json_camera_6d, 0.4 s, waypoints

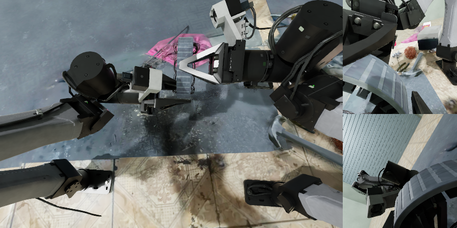R 28 -93 296, -100 -4 7, 8 -15 99, 17. L 31 -44 344, 100 5 -6, -6 99 -10, 28. Camera 539, -3 -34 -94
{"right": {"position": [0.028, -0.093, 0.296], "rotation": [0.031, -0.988, -0.152, 0.076, -0.149, 0.986], "gripper": 0.017}, "left": {"position": [0.031, -0.044, 0.344], "rotation": [-0.058, -0.101, -0.993, -0.059, 0.994, -0.097], "gripper": 0.028}}

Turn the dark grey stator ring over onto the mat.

{"right": {"position": [0.028, -0.089, 0.306], "rotation": [0.025, -0.994, -0.109, 0.092, -0.107, 0.990], "gripper": 0.000}, "left": {"position": [0.030, -0.047, 0.333], "rotation": [-0.089, -0.052, -0.995, -0.048, 0.998, -0.048], "gripper": 0.000}}
